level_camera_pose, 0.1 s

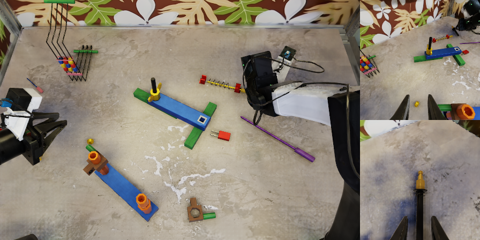R 258 672 474, 44 64 63, 82 0 -57, 30. L -267 534 286, 60 42 68, 75 0 -66, 24. Camera 720, -1 88 48, 100 1 0
R564668369544564563582500443030 L433633322560542568575500434024

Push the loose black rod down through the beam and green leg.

R565669369544564563582501443029
